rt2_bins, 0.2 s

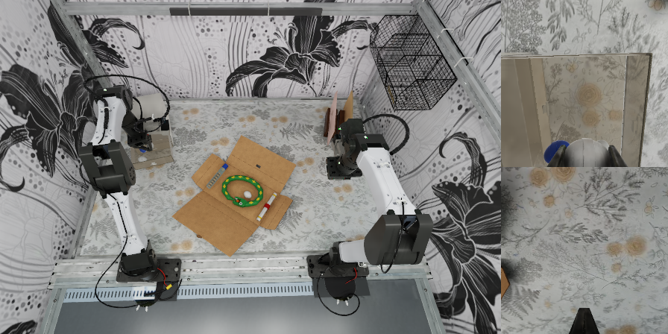R 264 -310 153, 17 0 -98, 0 -100 0, 0. L 421 348 119, -2 -19 -98, -97 -23 6, 32. Camera -151 1 936, 50 -3 -87, -3 -100 2

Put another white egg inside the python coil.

0 128 128 128 128 128 128 255 129 128 131 128 127 128 181
